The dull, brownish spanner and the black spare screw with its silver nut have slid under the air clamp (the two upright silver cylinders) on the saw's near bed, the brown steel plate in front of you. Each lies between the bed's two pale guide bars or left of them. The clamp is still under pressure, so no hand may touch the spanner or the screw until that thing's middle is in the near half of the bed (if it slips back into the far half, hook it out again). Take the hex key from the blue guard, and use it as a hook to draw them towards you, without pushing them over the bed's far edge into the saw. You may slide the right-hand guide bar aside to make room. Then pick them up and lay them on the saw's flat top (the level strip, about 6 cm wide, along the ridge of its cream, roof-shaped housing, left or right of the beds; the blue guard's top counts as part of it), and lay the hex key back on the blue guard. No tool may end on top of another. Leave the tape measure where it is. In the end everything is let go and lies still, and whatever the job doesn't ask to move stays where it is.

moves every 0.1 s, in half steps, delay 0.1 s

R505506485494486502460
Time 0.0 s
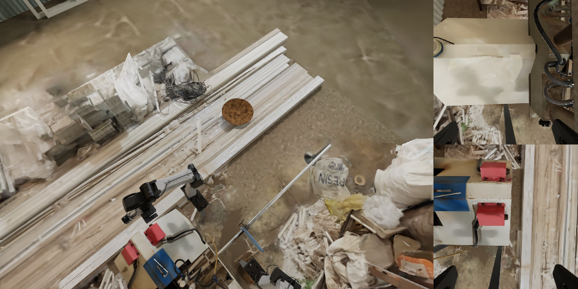C565 R405797289469590470432501574095 L520795157463589472434497575095

R509514471485470505460
R508528454483458504460
R502530441478452505473
R495530433477450507482
R491534431475448505500
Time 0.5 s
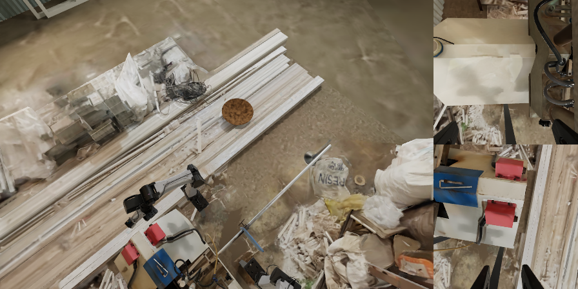C565 R407804284478590462421506561031 L520795157463589472434497575095

R493534427475446505500
R496534425475444505500
R498532428474444504500
R501530431473446505500
R502530429473446505500
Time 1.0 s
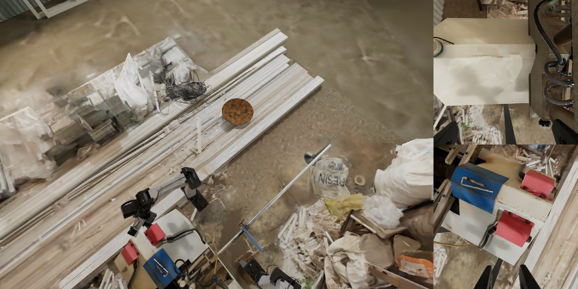C565 R407814274492585448407513535028 L520795157463589472434497575095

R505530432473446505500
R507530431473444505500
R509532431473444502500
R505524429473444505500
R501514428470444508500
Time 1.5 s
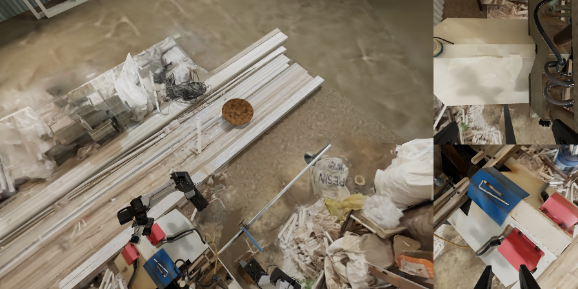C565 R406823264510579440401515504028 L520795157463589472434497575095

R508512433470446505500
R513510436472446501500
R516516439473446499500
R517520440472446498500
R519522442473448497500
